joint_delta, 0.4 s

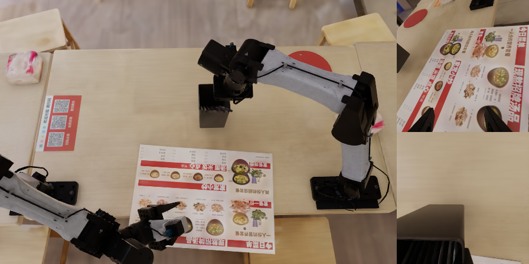R joints 58 116 109 -73 10 56, 251 -102 145, 23 5 -97, 2 -100 -5, 2. L joints -119 97 53 -4 -48 -16, -82 43 113, 43 -75 -50, -89 -28 -35, 56. Camera -187 -6 940, 38 -1 -93, -2 -100 0

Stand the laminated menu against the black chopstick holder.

R533595621462515542498 L459548470651449678505
